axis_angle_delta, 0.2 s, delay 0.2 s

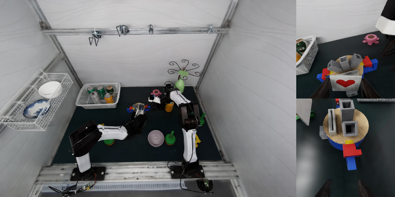R 438 -113 98, 3 71 -70, 100 -4 0, 41. L 370 -1 153, 97 0 -24, -6 -97 -24, 47. Camera -135 -60 882, 65 -1 -76, -2 -100 0

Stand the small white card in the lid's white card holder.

right position: 0.0 0.0 0.0; gripper: 4.2
left position: 3.3 0.2 1.3; rotation: -0.78 -0.46 0.43 17.9; gripper: 4.2
